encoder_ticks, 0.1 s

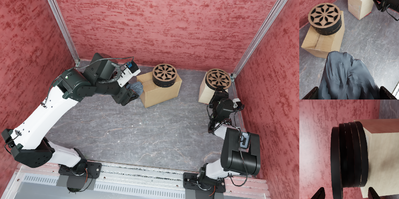R joints -8 87 32 49 0 90, 430 -364 184, 98 -14 -11, -11 1 -99, 55. L joints -40 78 103 -68 7 6, 246 69 363, 47 -55 -69, -76 -65 0, 74. Camera -159 -31 904, 56 3 -83, 10 -99 3
1960,3036,2407,2602,2049,3073,55,1594,2939,3219,1271,2130,2119,74

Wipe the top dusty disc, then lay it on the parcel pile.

1961,3077,2409,2710,2045,3076,54,1594,2939,3219,1271,2130,2119,32
